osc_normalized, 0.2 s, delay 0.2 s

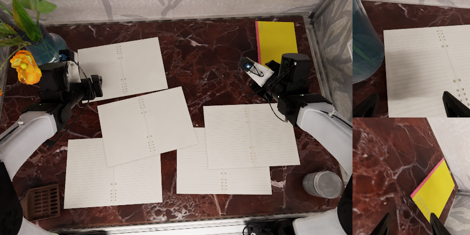R 476 -297 84, 71 1 -71, 59 -57 58, 55. L 494 266 58, 69 -11 -71, -3 -99 12, 89. Camera 154 8 758, 27 -3 -96, -6 -100 2

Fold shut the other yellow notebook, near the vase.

[0.134, 0.474, -0.009, 0.277, 0.142, -0.214, -0.69, -0.008, 0.007, -0.075, -0.010, 0.007, 0.010, -0.88]
